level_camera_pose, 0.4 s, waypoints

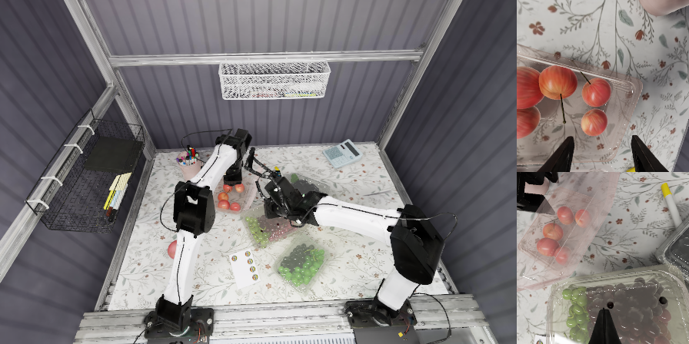R 35 732 459, -34 76 56, 94 20 29, 0. L -118 765 606, -18 95 24, -8 -26 96, 55. Camera 870, -1 77 64, 100 1 0
R509683365466576556594520529000 L470691402482595524492474596055

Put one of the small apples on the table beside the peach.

R509683365466575557594519530000 L469692400479596521492477597054
